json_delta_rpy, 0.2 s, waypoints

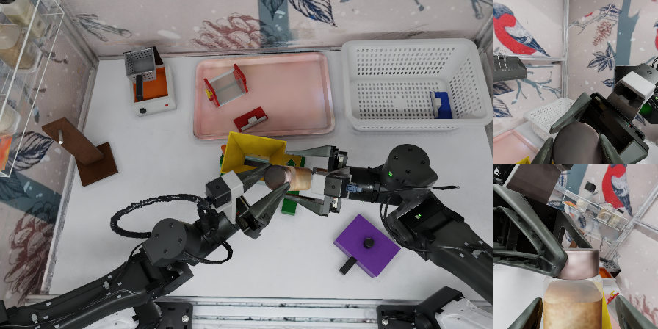R 231 -17 303, 17 98 -4, 88 -14 45, 70. L 209 12 337, 58 -79 21, -81 -58 7, 41. Camera -11 7 905, 40 8 -91, 2 -100 -8

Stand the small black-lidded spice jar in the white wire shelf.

{"right": {"position": {"x": -2.0, "y": -4.6, "z": -5.7}, "rotation": {"roll": -0.7, "pitch": 1.1, "yaw": 0.0}, "grip": 0.75}, "left": {"position": {"x": 0.0, "y": 6.8, "z": 4.4}, "rotation": {"roll": -0.5, "pitch": 0.0, "yaw": 1.4}, "grip": 0.00}}
